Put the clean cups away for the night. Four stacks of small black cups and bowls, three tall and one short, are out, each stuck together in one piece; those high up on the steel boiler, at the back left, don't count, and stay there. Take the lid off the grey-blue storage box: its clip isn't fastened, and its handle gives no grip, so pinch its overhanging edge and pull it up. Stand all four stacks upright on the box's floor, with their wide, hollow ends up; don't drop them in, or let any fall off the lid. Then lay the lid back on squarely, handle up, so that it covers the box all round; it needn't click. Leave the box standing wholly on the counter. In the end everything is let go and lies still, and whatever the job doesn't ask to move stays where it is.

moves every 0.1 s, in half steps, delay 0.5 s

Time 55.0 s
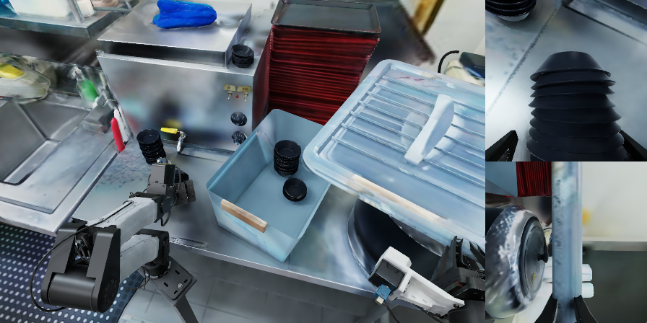C548 R574591298528500596500400500015 L445693389499575566598488516095

L505492512506504498500
L505492509506506498500
L505492509506506498500
L507492508506506498500
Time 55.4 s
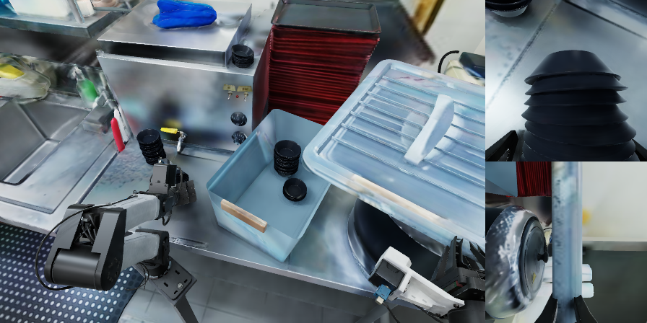C548 R574591298528500596500400500015 L445695391498575566598488516095

L507492508504504499500
L504496505
L503496503
hold
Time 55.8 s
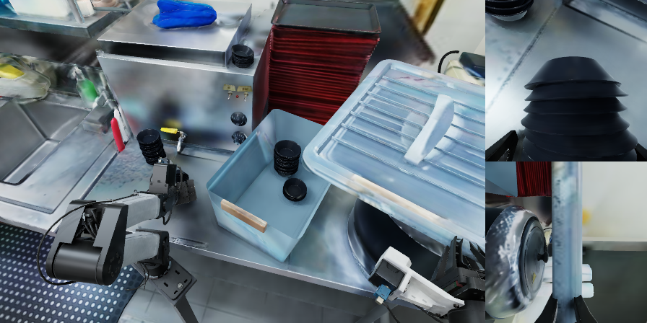C548 R574591298528500596500400500015 L445695392498574567598488516095

hold
hold
L500500500500500500460
L500500500500500500460
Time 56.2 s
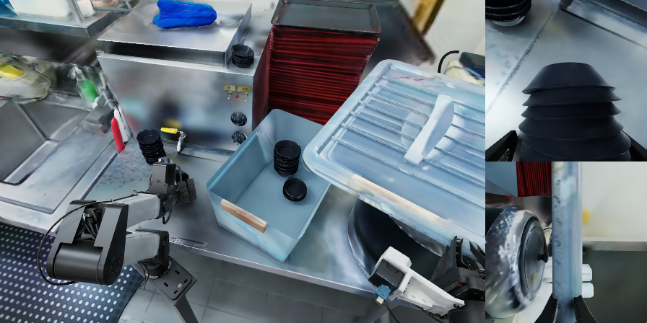C548 R574591298528500596500400500015 L445695392500573568598487514095

L500500500500500500460
L500500500500500500460
L500500500500500500460
L500500500500500500460
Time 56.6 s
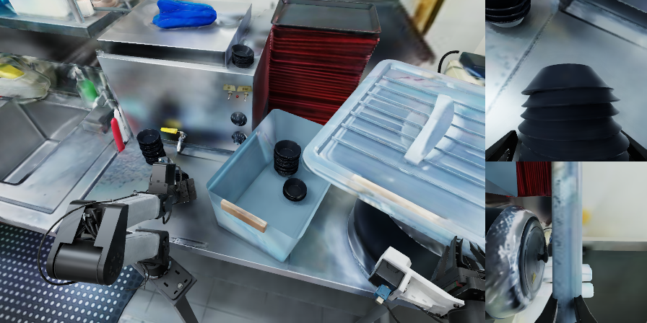C548 R574591298528500596500400500015 L446694393500573568598487514086

L505470496492502499490
L508442493485502497490
L517420486475504495490
L526410481472504495490
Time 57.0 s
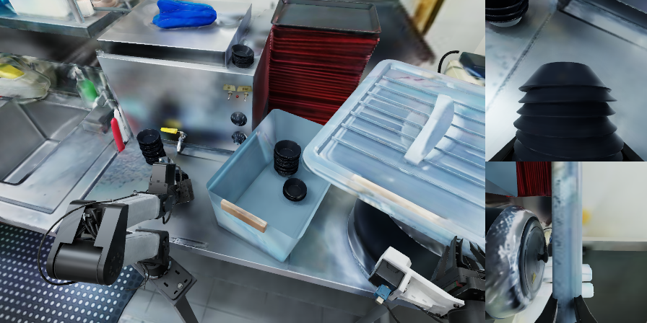C548 R574591298528500596500400500015 L446694392501573568598487513075

L526438469469504495490
L523466459468502496490
L510490462475498498490
L505496475483498499490
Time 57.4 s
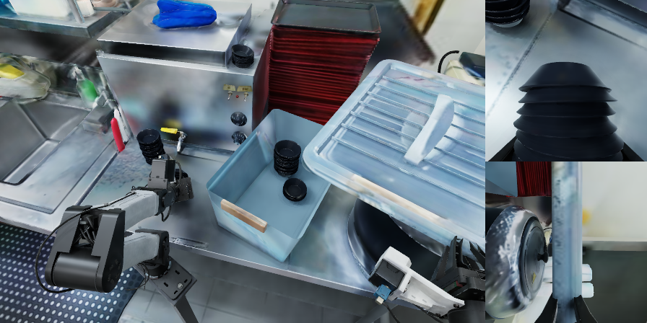C548 R574591298528500596500400500015 L446690392501576565598487514075

L501492489493496498490
L500486500
L502482506
L502480509
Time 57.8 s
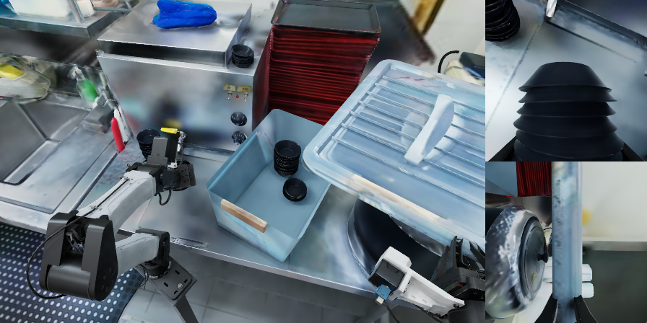C548 R574591298528500596500400500015 L450679390504582557599487511075

L503480510
L501486507
L500494503
hold
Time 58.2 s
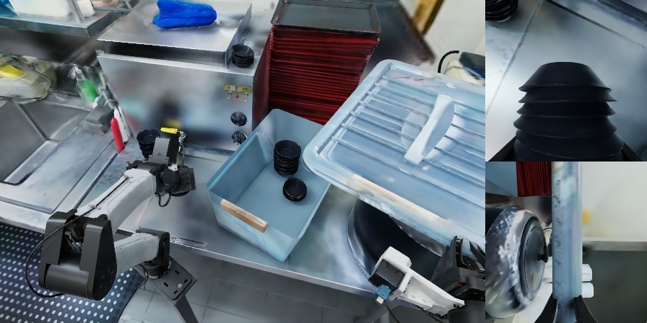C548 R574591298528500596500400500015 L450681387504586551599488512075

hold
hold
L507484499492498497490
L517468496481496493490
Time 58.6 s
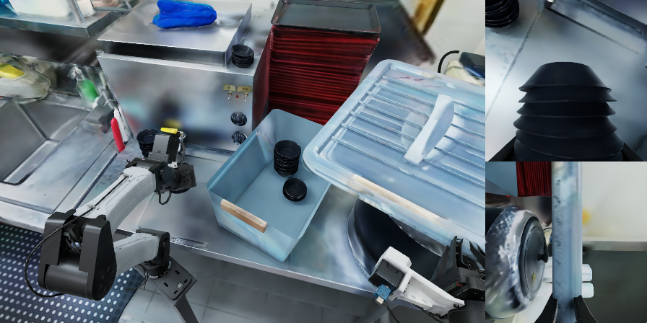C548 R574591298528500596500400500015 L451679388504585552598487513075

L530446492469494485490
L541438483456490480490
L546436468448486476490
L550438454442482473490
L555432445443478470490
L559426439443476467490
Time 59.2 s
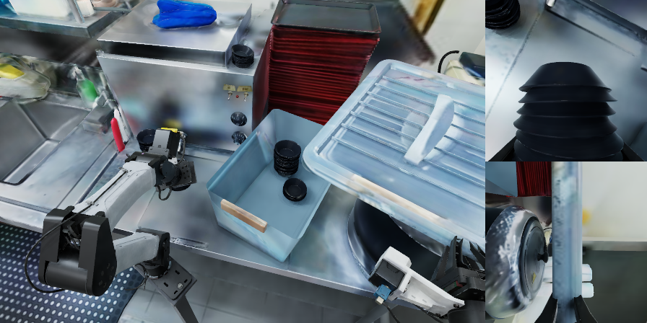C548 R574591298528500596500400500015 L452674389505587550598486515075

L564418437445476463490
L569414436446474459490
L580418431447476456490
L591422427447478453490
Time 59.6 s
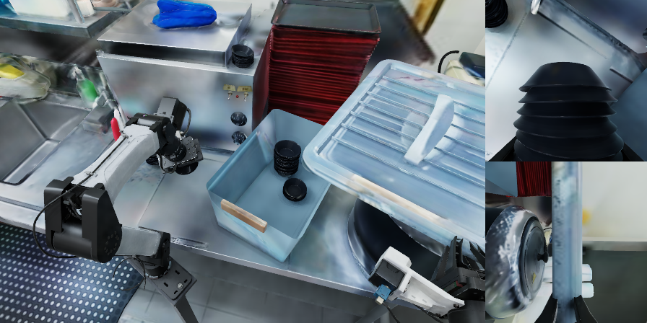C548 R574591298528500596500400500015 L460659391513592536594477524075

L595448426446486462490
L590470430446490470490
L580488437448494479490
L577506439447498487490
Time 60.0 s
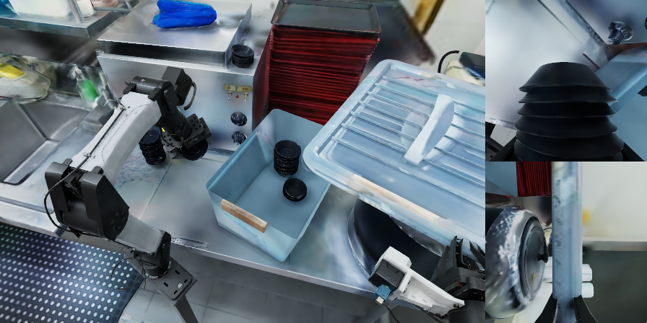C548 R574591298528500596500400500015 L471641387528593523585465538075

L578514441449502493490
L575520443452504496490
L572530443453508501490
L570536443454508505490
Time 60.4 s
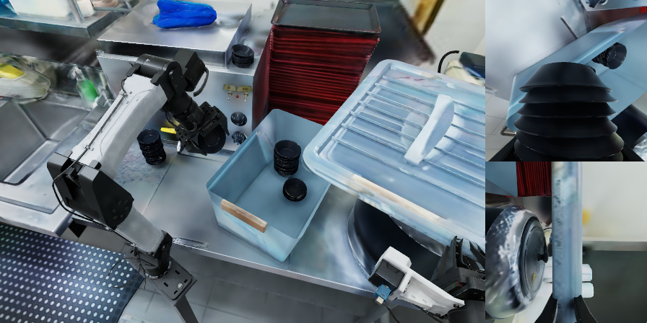C548 R574591298528500596500400500015 L485629380544589509576457549075

L565538444456510507490
L564544445457514508490
L561548448458516510490
L556548449459516511490
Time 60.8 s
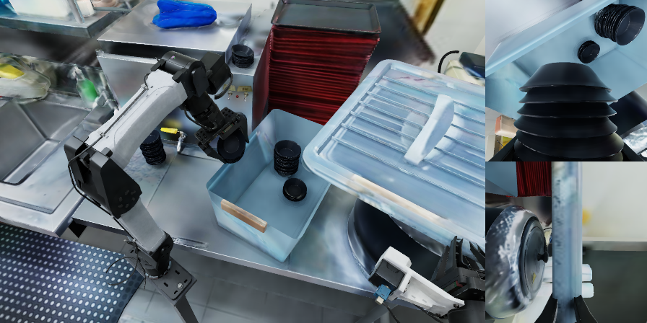C548 R574591298528500596500400500015 L498630372547588492576464554075

L555554450461518510490
L553560454461520510490
L550560457462520508490
L544568462464522507490
